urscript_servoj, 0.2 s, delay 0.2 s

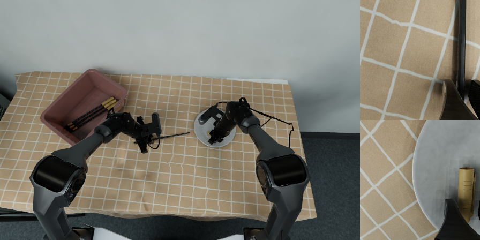R joints 11 118 -80 11 59 -41, 369 -185 26, -7 15 -99, 73 -66 -15, 29. L joints -20 118 -76 -24 44 72, 364 82 13, 6 -32 -94, -98 -20 1, 21. Camera 66 -38 874, 41 0 -91, 0 -100 0
servoj([0.1968, 2.0634, -1.4041, 0.1902, 1.0304, -0.7146]) # right
rq_move(182) # right
servoj([-0.3485, 2.0562, -1.3187, -0.4225, 0.7675, 1.2560]) # left
rq_move(201) # left

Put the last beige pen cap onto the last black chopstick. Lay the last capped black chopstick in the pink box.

servoj([0.2061, 2.0863, -1.4057, 0.1965, 0.9948, -0.7211]) # right
rq_move(201) # right
servoj([-0.3499, 2.0701, -1.3277, -0.4325, 0.7565, 1.2728]) # left
rq_move(220) # left
